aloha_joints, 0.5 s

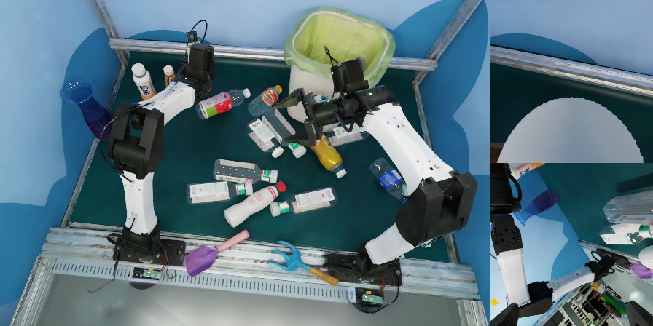R joints 23 92 85 -50 -57 68, 297 -39 259, -3 88 -47, -50 -42 -76, 88. L joints -14 116 87 0 -26 -16, 579 237 167, 86 24 -45, 27 -96 2, 52. Camera -148 26 890, 46 3 -89, 8 -100 1
[-0.249, 2.031, 1.517, -0.001, -0.450, -0.274, 0.58, 0.394, 1.605, 1.487, -0.873, -0.988, 1.187, 0.98]

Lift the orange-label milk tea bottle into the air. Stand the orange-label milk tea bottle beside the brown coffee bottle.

[-0.241, 2.050, 1.494, -0.023, -0.477, -0.288, 0.41, 0.394, 1.605, 1.487, -0.873, -0.988, 1.187, 1.00]
